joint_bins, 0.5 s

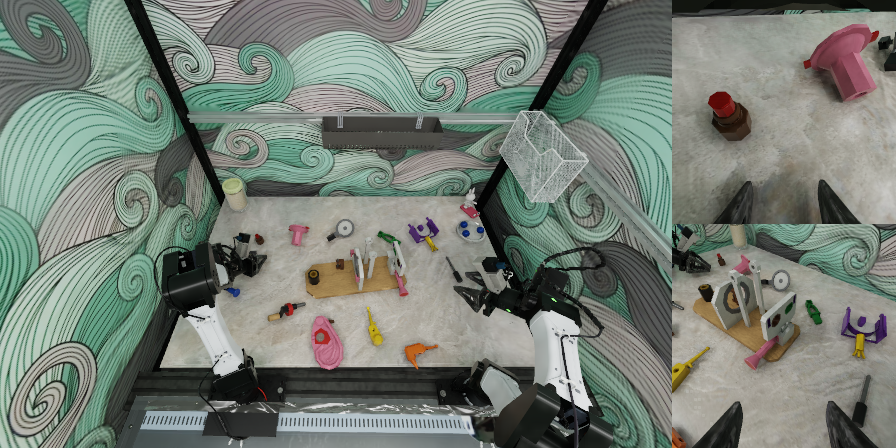R joints -33 54 39 -48 -61 -60, 237 -280 185, 65 63 -43, 69 -72 1, 59. L joints 23 117 46 27 46 24, 428 357 17, 75 -47 -47, -45 -88 16, 49. Camera -132 66 861, 65 1 -76, 1 -100 0

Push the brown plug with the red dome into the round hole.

123 128 128 126 124 123 161 135 136 136 131 134 121 133
